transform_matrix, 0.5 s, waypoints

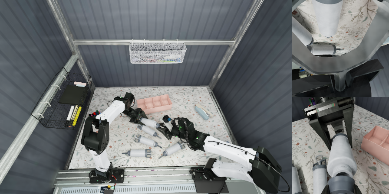R 233 -18 182, 49 77 -40, 84 -54 0, 31. L 289 72 153, -18 -74 -65, 88 -41 23, 43. Camera -127 74 900, 64 -1 -77, -2 -100 0
right matrix: 0.222 0.840 0.495 0.233 0.336 -0.542 0.770 -0.018 0.915 -0.004 -0.402 0.182; gripper: 0.031
left matrix: 0.439 0.880 -0.180 0.289 0.528 -0.415 -0.741 0.072 -0.727 0.230 -0.647 0.153; gripper: 0.043

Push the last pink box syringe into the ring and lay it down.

right matrix: 0.216 0.838 0.501 0.234 0.332 -0.545 0.770 -0.017 0.918 -0.001 -0.396 0.184; gripper: 0.020
left matrix: 0.432 0.879 -0.201 0.280 0.520 -0.425 -0.741 0.060 -0.737 0.215 -0.641 0.146; gripper: 0.028
